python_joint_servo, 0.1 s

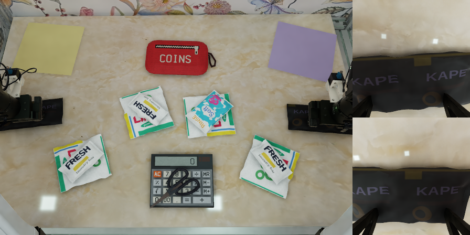R joints -18 113 74 -42 -1 -13, 370 -419 28, 16 -2 -99, -8 -100 1, 91. L joints 21 117 80 -43 4 14, 389 442 29, 19 0 -98, 11 -99 2, 91. Camera -8 1 864, 42 1 -91, 0 -100 -1
right.servo_j([-0.312, 1.965, 1.285, -0.734, -0.023, -0.230])
right.gripper.move(0.091)
left.servo_j([0.361, 2.041, 1.393, -0.757, 0.064, 0.245])
left.gripper.move(0.091)

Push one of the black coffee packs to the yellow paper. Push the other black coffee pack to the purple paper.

right.servo_j([-0.262, 2.051, 1.307, -0.704, -0.013, -0.154])
left.servo_j([0.342, 2.146, 1.451, -0.766, 0.041, 0.236])
